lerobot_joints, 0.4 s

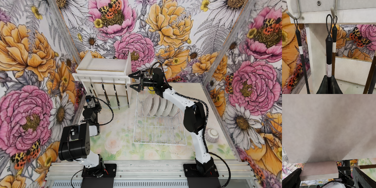R joints 31 128 115 11 -51 90, 462 124 317, 14 99 -3, -4 -3 -100, 87. L joints 11 89 24 71 -1 0, 406 390 217, 97 21 11, 22 -98 0, 6. Camera -128 59 873, 65 0 -76, 0 -100 0
{"right_j1.pos": 30.8, "right_j2.pos": 128.3, "right_j3.pos": 114.7, "right_j4.pos": 11.2, "right_j5.pos": -51.2, "right_j6.pos": 90.4, "right_grip.pos": 93, "left_j1.pos": 11.3, "left_j2.pos": 89.1, "left_j3.pos": 24.1, "left_j4.pos": 71.1, "left_j5.pos": -0.9, "left_j6.pos": -0.1, "left_grip.pos": 6}

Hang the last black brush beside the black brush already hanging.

{"right_j1.pos": 31.4, "right_j2.pos": 128.3, "right_j3.pos": 115.8, "right_j4.pos": 12.0, "right_j5.pos": -50.1, "right_j6.pos": 90.5, "right_grip.pos": 93, "left_j1.pos": 11.3, "left_j2.pos": 89.2, "left_j3.pos": 25.6, "left_j4.pos": 73.5, "left_j5.pos": -1.4, "left_j6.pos": 0.4, "left_grip.pos": 0}
